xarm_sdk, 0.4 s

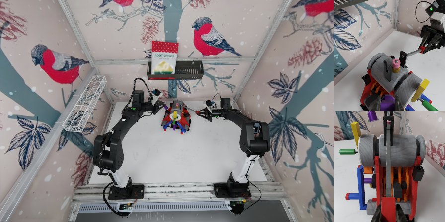R 442 -159 187, 24 93 -27, 97 -25 0, 14. L 448 83 285, 47 -81 -35, -87 -50 0, 14. Camera -124 54 897, 64 1 -77, -1 -100 -2
right.set_servo_cartesian([441.8, -158.6, 187.4, -180.0, -74.3, 75.5])
right.set_gripper_position(128)
left.set_servo_cartesian([447.8, 82.6, 285.4, 179.7, -69.5, -59.8])
left.set_gripper_position(126)

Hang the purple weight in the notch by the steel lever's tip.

right.set_servo_cartesian([445.4, -147.8, 193.6, -180.4, -74.7, 75.6])
right.set_gripper_position(5)
left.set_servo_cartesian([447.7, 82.6, 285.4, 179.8, -69.6, -59.9])
left.set_gripper_position(1)
